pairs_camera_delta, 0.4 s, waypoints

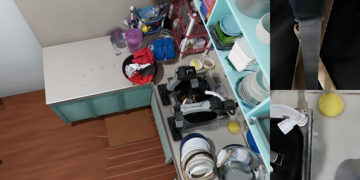R 606 159 1587, 46 27 85, 25 87 -42, 92. L 543 18 2080, 21 14 97, 79 55 -26, 39. Camera 1964, 0 -43 -90

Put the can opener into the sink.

R: position x=+50 y=-44 z=+4 rotation rx=+5.6 ry=+20.3 rz=-8.0 | L: position x=-18 y=-52 z=-88 rotation rx=+3.4 ry=+6.0 rz=+5.2 grip=+1
